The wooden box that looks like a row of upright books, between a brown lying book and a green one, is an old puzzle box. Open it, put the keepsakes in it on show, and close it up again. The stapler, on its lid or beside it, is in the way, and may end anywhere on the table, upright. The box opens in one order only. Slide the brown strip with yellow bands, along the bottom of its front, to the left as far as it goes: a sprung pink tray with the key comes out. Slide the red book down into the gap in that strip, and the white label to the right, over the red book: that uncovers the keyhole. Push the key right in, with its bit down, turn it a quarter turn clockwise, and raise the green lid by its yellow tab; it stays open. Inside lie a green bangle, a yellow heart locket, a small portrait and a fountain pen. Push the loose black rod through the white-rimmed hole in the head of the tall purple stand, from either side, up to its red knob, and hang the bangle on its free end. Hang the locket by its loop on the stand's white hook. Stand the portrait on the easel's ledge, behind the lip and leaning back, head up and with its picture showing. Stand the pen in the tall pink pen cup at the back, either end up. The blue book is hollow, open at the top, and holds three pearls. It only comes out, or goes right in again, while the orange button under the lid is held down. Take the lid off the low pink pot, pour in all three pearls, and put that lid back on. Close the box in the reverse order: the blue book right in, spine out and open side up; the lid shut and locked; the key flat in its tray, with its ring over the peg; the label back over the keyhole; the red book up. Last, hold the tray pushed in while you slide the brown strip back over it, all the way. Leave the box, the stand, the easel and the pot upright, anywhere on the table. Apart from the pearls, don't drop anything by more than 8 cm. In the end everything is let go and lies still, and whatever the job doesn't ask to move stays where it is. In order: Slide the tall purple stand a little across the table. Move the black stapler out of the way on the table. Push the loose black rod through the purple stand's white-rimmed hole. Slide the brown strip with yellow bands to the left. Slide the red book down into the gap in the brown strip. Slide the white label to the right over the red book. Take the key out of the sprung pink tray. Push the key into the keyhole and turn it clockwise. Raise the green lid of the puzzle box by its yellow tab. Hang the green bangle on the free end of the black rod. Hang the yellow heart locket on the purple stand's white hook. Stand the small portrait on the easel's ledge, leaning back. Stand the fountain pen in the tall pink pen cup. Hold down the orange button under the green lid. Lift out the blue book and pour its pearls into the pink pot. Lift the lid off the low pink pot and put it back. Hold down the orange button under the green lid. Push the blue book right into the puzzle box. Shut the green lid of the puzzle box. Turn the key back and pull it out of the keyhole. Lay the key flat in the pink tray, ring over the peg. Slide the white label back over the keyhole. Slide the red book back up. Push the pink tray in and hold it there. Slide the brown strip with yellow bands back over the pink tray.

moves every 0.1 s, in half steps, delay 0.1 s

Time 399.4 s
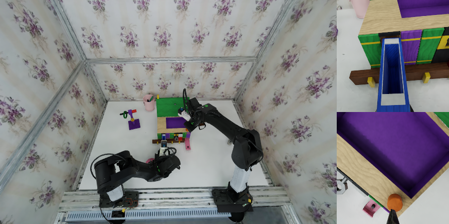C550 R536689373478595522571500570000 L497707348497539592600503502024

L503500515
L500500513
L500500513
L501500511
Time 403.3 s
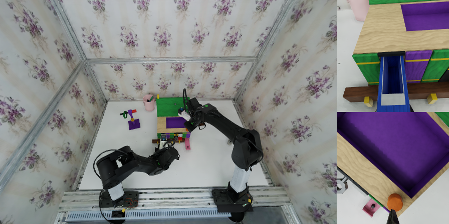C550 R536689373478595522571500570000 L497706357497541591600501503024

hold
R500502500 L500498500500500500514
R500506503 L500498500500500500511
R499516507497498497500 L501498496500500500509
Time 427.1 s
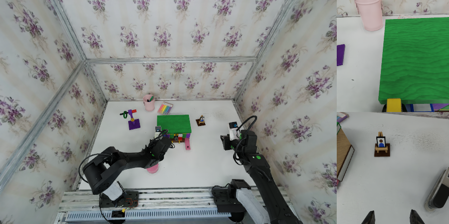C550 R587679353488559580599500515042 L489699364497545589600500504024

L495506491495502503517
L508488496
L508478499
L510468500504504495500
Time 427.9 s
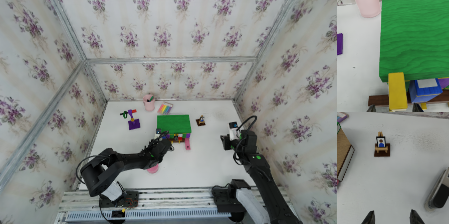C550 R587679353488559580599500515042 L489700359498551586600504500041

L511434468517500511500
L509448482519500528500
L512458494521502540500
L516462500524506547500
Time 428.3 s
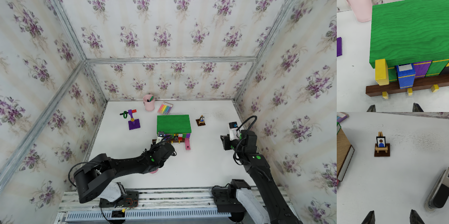C550 R587679353488559580599500515042 L493696353499549587599513494041

L517464501525508551500
L519460502527508550500
L523454506528508548500
L528448507529508547500
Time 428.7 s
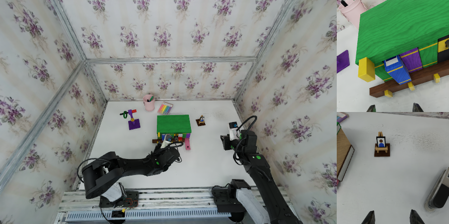C550 R587679353488559580599500515042 L497698351495543590589542485041

L529448505529508547500
L529450503529510547500
L527452501529510544500
L528452500529510544500
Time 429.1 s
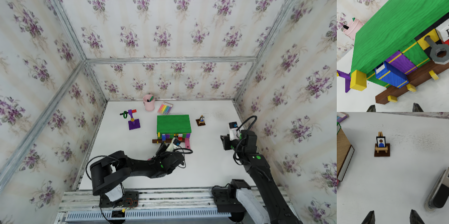C550 R587679353488559580599500515042 L502697350495534594574565480041

L528454500528508545500
L527458499528508545500
L525462497526508547500
L527464496526508544500
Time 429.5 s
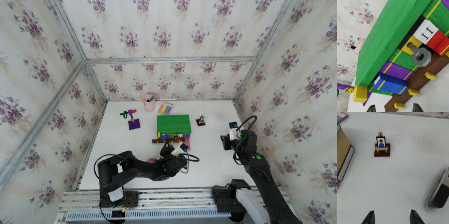C550 R587679353488559580599500515042 L507696349497527596555581479041

L523470493526508544500
L522474492525508546500
L522478492523508544500
L525480492523508542500
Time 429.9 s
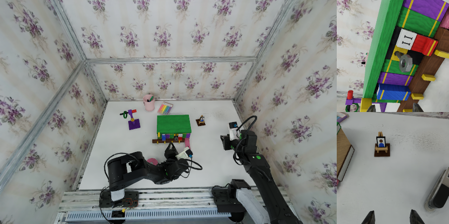C550 R587679353488559580599500515042 L512699348501519598526595482041

L525484492524508540500
L523488490524508540500
L520490504523504539500
L519486515520500532500
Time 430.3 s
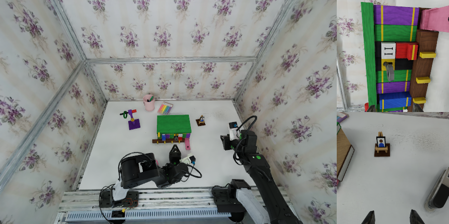C550 R587679353488559580599500515042 L516703346506513599501599487041

L512476517517496517500
L510466523514492501500
L501462527512488492500
L498468532510486488500
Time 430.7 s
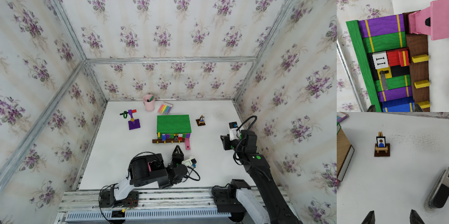C550 R587679353488559580599500515042 L519704348506510599489599491041

L492476529509486489500
L491480527508488491500
L492478519506488489500
L494476521507488488500
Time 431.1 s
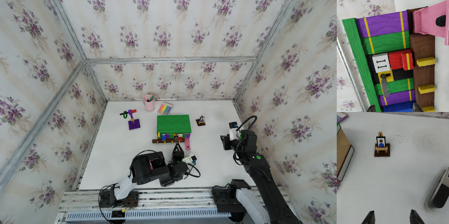C550 R587679353488559580599500515042 L518705352503509600489599492041

L495476522507488488500
L494480521506488489500
L492478517506490489500
L492476509506492489500
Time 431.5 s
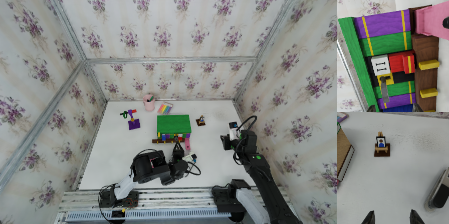C550 R587679353488559580599500515042 L518705353501508600490599492041

L494476508506492489500
L494476508506492489500
L494478508506492489500
L494476508506492489500
L494476508506492489500
L494476508506492489500
L494476508506492489500
L494476508506492489500
L495478506506492489500
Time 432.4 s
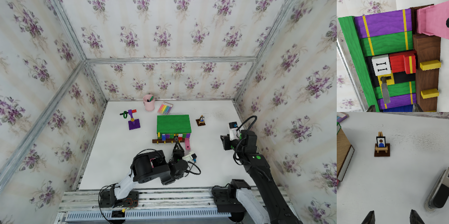C550 R587679353488559580599500515042 L518704354500507600492599493041

L495482503503494493500
L496488502504496495500
L496492502
L497494500
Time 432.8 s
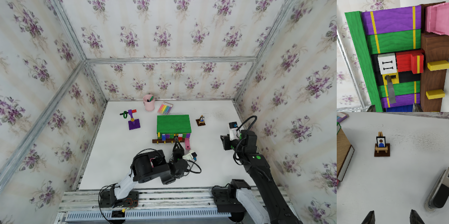C550 R587679353488559580599500515042 L518702354499506600494600494041

L497496500
hold
hold
hold
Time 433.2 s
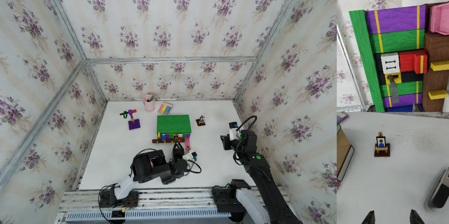C550 R587679353488559580599500515042 L518702354498505600495600495041

L497500503
L498500506498498499500
L496500515500496497500
L498502519500494497500
L499502517
L497506516500496500500
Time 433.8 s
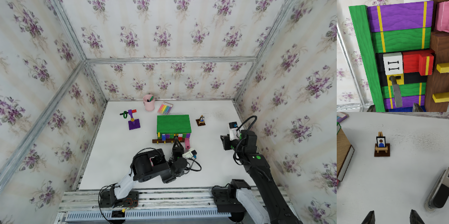C550 R587679353488559580599500515042 L517701357495505600497600495041

L496508515500496500500
L497506516500496500500
L499502514500496497500
L501500511
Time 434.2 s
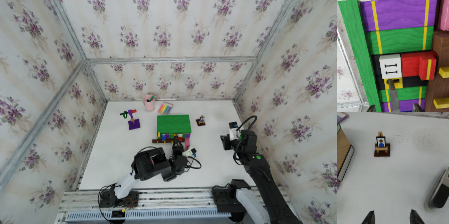C550 R587679353488559580599500515042 L517702359493504600497600495041

L501502506
L500504503
L500506500
L502506501
L502506501
L500506500
L500506500
L500506500
L500506500
L500506500
L500506500
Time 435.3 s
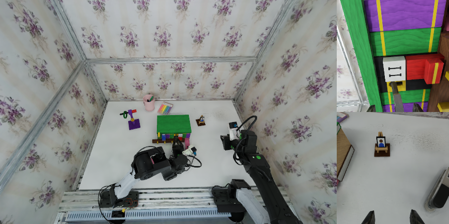C550 R587679353488559580599500515042 L517701360493504600498600496041

L500506500
L500504500
hold
hold
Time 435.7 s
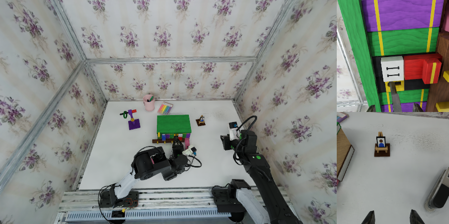C550 R587679353488559580599500515042 L517702360493505600498600495041

hold
L502502501500500503460
L502502501502500501460
L502500501500500500481
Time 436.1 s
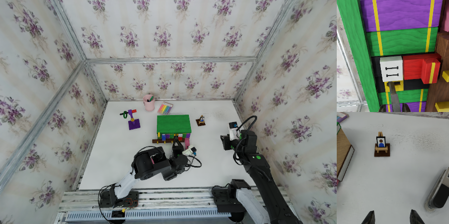C550 R587679353488559580599500515042 L517702360493504600499600495008

L500500500500500503493
L500500500500500503493
L500500500500500503493
hold
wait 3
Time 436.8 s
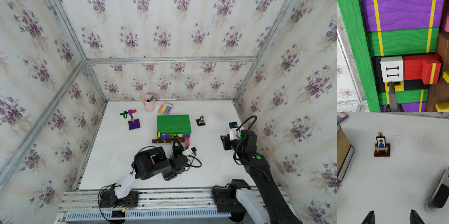C550 R587679353488559580599500515042 L517702360493504600498600496008

L500500500500500484493
L500500500501498467493
L500502500502498453493
L500502500502498447493
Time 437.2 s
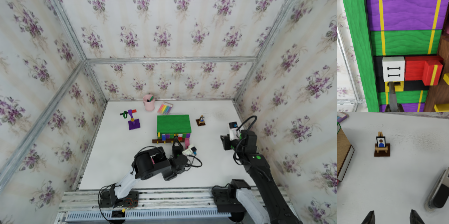C550 R587679353488559580599500515042 L517702360493504600512599496008

L500500500501498444493
L500500500502498443493
L499500502502498443493
L499500502502498443493
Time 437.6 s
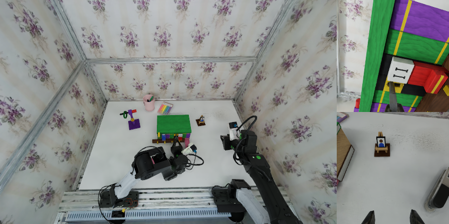C550 R587679353488559580599500515042 L517702360493505600535594498008

L499500502501498442493
L497500500502498440493
L497500500501498442493
L497500500501498442493
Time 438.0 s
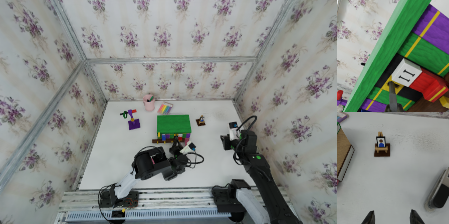C550 R587679353488559580599500515042 L517702360493505600561580500008

L497500500501498442493
L497500500501498444493
L494500501501498444493
L494500501500498446493
